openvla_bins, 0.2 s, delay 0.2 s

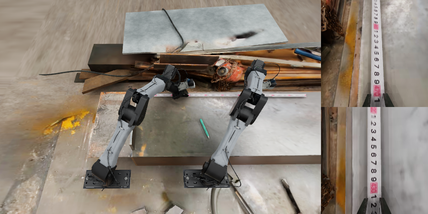R 552 -75 1017, 50 40 77, 0 89 -46, 15. L 155 -75 1021, 77 30 57, 0 89 -46, 15. Camera 871, 1 -49 -87

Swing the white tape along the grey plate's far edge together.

128 128 128 128 127 128 0 128 128 128 128 127 128 25
